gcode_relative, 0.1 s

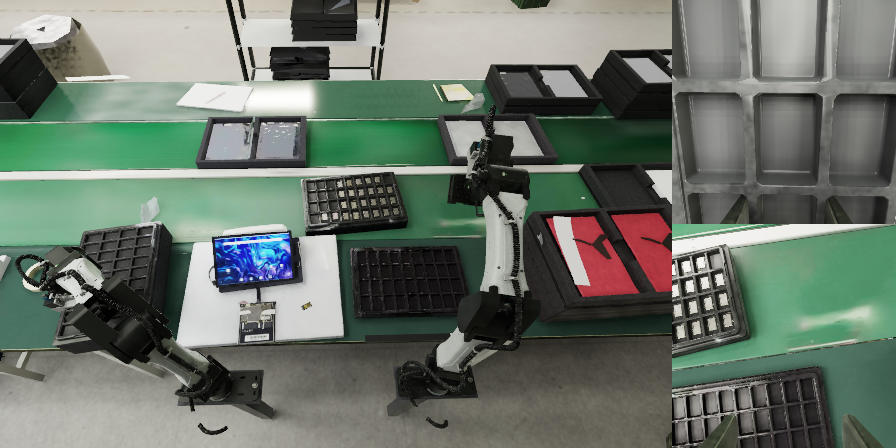R 395 -352 307, 55 -8 -83, -14 -99 0, 60. L 183 585 97, -5 25 -97, 99 15 -1, 40. Camera -146 -5 990, 55 -2 -83, -3 -100 1

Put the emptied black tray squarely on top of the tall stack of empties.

T1 G91 G1 X0.0 Y0.0 Z0.0 A0.0 B0.0 C0.0 S60.5
T2 G91 G1 X-0.8 Y-1.8 Z-0.3 A0.0 B0.0 C0.0 S25.3
